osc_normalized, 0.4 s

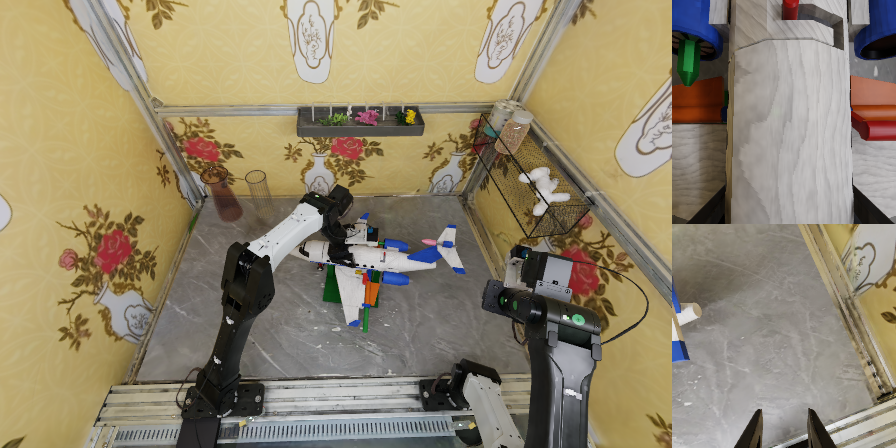R 162 -363 252, 54 -19 -82, -34 -94 -1, 30. L 352 -43 145, -10 -48 -87, -99 17 2, 68. Camera -109 17 849, 64 -1 -77, -2 -100 0

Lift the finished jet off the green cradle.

[0.000, 0.000, 0.000, 0.000, 0.000, 0.000, 0.35, 0.001, 0.004, -0.015, 0.018, 0.006, 0.008, 0.41]
